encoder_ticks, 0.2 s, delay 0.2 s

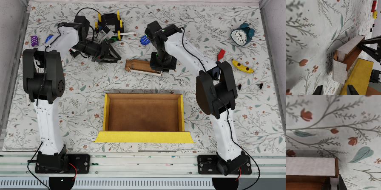R joints 30 136 114 -71 -1 40, 383 -75 23, -4 -2 -100, -16 -99 2, 8. L joints -6 138 104 -59 57 5, 427 118 44, -11 -83 -55, -11 -54 84, 29. Camera -6 11 867, 31 -1 -95, 1 -100 1
2393,3594,3346,1237,2033,2501,8,1979,3623,3229,1382,2695,2100,29

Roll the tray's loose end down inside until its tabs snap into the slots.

2402,3595,3357,1286,1983,2515,1,1962,3624,3238,1384,2692,2111,42
